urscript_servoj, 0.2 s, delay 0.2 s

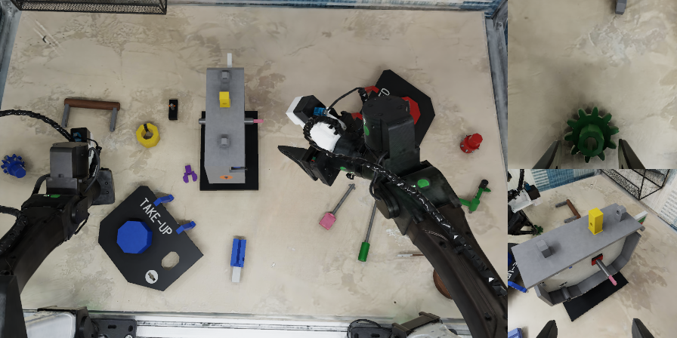R joints 22 77 63 -22 -31 -23, 329 -77 254, 45 73 -52, 86 -50 3, 57. L joints -1 83 33 -11 -5 -6, 307 314 29, 48 7 -88, 12 -99 -2, 40. Camera 33 -11 1002, 30 0 -95, 3 -100 1
servoj([0.3792, 1.3417, 1.1002, -0.3895, -0.5348, -0.3966]) # right
rq_move(101) # right
servoj([-0.0139, 1.4442, 0.5760, -0.2006, -0.0798, -0.0994]) # left
rq_move(147) # left

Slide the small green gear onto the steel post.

rq_move(98) # right
servoj([-0.0058, 1.4765, 0.5879, -0.1728, -0.0656, -0.0855]) # left
rq_move(146) # left
